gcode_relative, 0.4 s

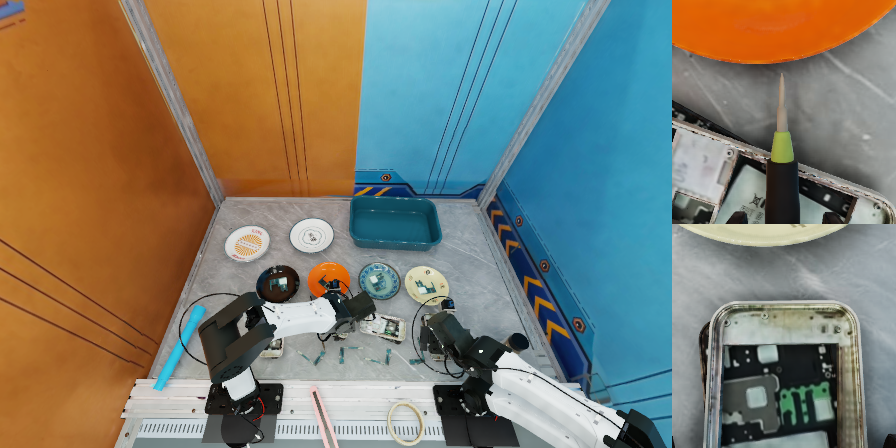R 169 -249 21, 55 -4 -83, -6 -100 0, 92. L 205 63 24, 36 4 -93, 9 -100 -1, 35. Camera -125 64 874, 65 0 -76, 1 -100 0

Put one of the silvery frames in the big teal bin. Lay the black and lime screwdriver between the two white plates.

T1 G91 G1 X-0.9 Y0.0 Z-0.5 A0.0 B0.0 C0.0 S61.6
T2 G91 G1 X-0.2 Y0.4 Z-1.0 A0.2 B0.1 C0.0 S5.6
